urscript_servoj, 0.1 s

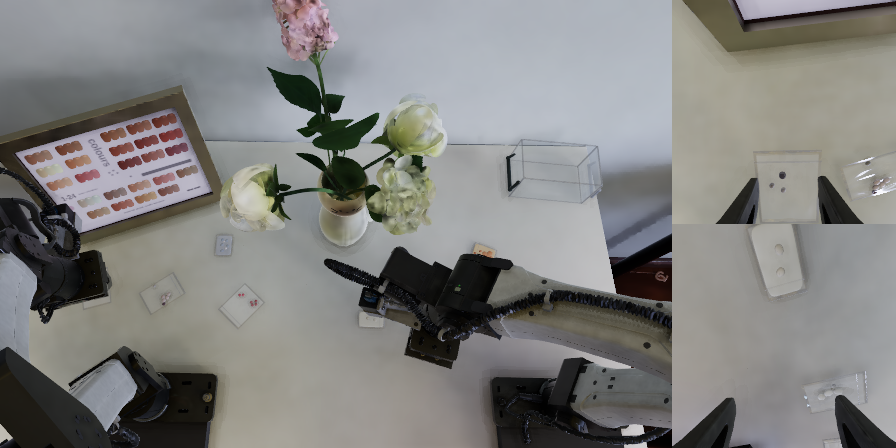R joints 62 84 45 -50 0 -13, 105 -115 46, 1 2 -100, 96 -26 0, 70. L joints 37 67 34 -47 4 20, 165 419 53, 17 5 -98, 28 -96 0, 42. Camera -19 27 791, 37 1 -93, 1 -100 0
servoj([1.0802, 1.4584, 0.7792, -0.8781, -0.0014, -0.2271]) # right
rq_move(65) # right
servoj([0.6423, 1.1759, 0.5956, -0.8200, 0.0659, 0.3540]) # left
rq_move(140) # left

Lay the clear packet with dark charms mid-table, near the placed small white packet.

servoj([0.9013, 1.2290, 0.6379, -0.9686, -0.0091, -0.2066]) # right
rq_move(63) # right
servoj([0.3337, 0.9452, 0.5328, -1.0288, 0.0705, 0.3275]) # left
rq_move(158) # left
